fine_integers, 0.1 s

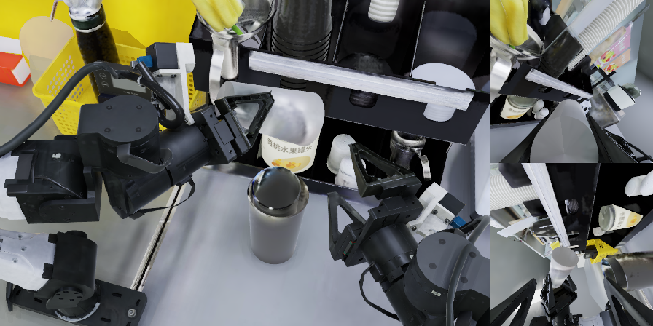R 160 -74 256, 81 59 -3, -12 11 -99, 91. L 195 57 309, 86 -51 -7, -31 -62 72, 54. Camera -212 -52 770, 57 16 -81, 28 -96 0
16015,-7421,25648,-13925,8598,-6044,9111,19494,5678,30892,18133,2529,13370,5373

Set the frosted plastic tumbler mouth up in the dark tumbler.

16272,-7832,28315,-13042,8817,-5610,9168,19610,3723,30789,17197,2953,13103,4286
